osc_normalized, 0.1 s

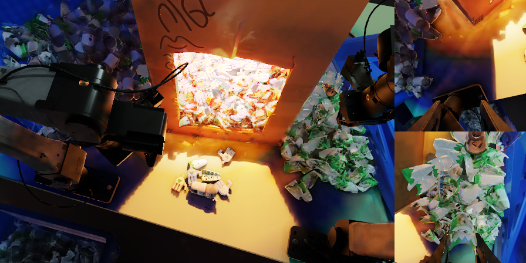R 269 -268 145, 13 6 -99, 36 -93 -1, 31. L 76 193 177, 28 19 -94, -46 -84 -30, 47. Camera -113 -30 717, 41 12 -90, 27 -96 0

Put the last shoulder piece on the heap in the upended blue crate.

[0.045, -0.005, -0.014, -0.004, 0.002, -0.015, 0.45, -0.006, -0.029, -0.001, 0.006, 0.019, -0.028, -0.04]
